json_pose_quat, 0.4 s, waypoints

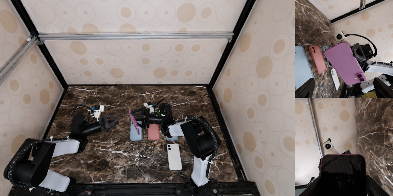R 341 8 170, 16 98 -9, -12 -7 -99, 71. L 310 97 186, 42 -91 -7, -30 -21 93, 94. Camera -130 -54 900, 64 -2 -77, -1 -100 1
{"right": {"position": [0.341, 0.008, 0.170], "rotation": [0.675, -0.731, 0.099, -0.020], "gripper": 0.071}, "left": {"position": [0.310, 0.097, 0.186], "rotation": [0.628, 0.732, 0.022, 0.265], "gripper": 0.094}}

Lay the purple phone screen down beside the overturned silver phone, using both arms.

{"right": {"position": [0.345, 0.009, 0.193], "rotation": [0.699, -0.710, 0.067, -0.053], "gripper": 0.052}, "left": {"position": [0.312, 0.090, 0.196], "rotation": [0.683, 0.703, 0.132, 0.147], "gripper": 0.095}}
